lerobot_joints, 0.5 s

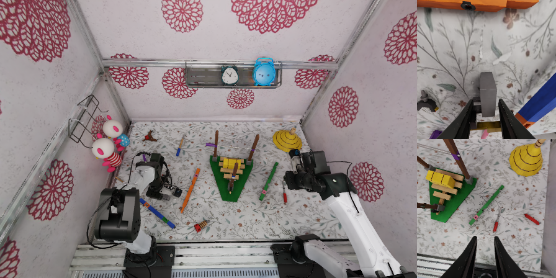R joints 7 61 62 -62 -1 0, 249 -272 206, 50 6 -87, 14 -99 1, 29. L joints -3 93 53 -52 0 102, 255 294 33, -2 1 -100, -96 28 2, 43. Camera -93 83 909, 62 -3 -79, -2 -100 2
{"right_j1.pos": 7.0, "right_j2.pos": 60.8, "right_j3.pos": 61.8, "right_j4.pos": -61.7, "right_j5.pos": -0.9, "right_j6.pos": -0.1, "right_grip.pos": 31, "left_j1.pos": -3.2, "left_j2.pos": 93.4, "left_j3.pos": 53.1, "left_j4.pos": -51.6, "left_j5.pos": -0.4, "left_j6.pos": 101.9, "left_grip.pos": 46}

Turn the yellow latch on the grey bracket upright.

{"right_j1.pos": 7.0, "right_j2.pos": 60.8, "right_j3.pos": 61.8, "right_j4.pos": -61.7, "right_j5.pos": -0.9, "right_j6.pos": -0.1, "right_grip.pos": 33, "left_j1.pos": -3.4, "left_j2.pos": 89.2, "left_j3.pos": 58.9, "left_j4.pos": -59.4, "left_j5.pos": -0.5, "left_j6.pos": 101.9, "left_grip.pos": 46}
